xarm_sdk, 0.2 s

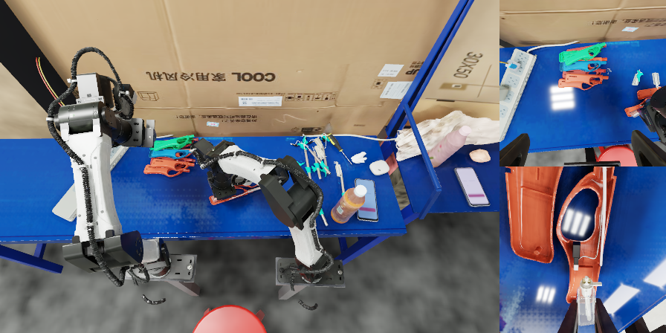R 233 62 44, -6 9 -99, -91 -41 2, 15. L 278 272 312, 47 -2 -88, 0 -100 2, 94. Camera -155 -32 951, 48 0 -88, 3 -100 2
right.set_servo_cartesian([232.9, 61.5, 43.6, 178.8, 6.3, -65.8])
right.set_gripper_position(131)
left.set_servo_cartesian([278.0, 271.8, 311.7, 179.0, -28.2, 0.3])
left.set_gripper_position(850)

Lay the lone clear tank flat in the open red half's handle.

right.set_servo_cartesian([234.9, 61.3, 44.6, 178.8, 6.3, -67.8])
right.set_gripper_position(88)
left.set_servo_cartesian([277.9, 271.8, 311.8, 179.0, -28.2, 0.3])
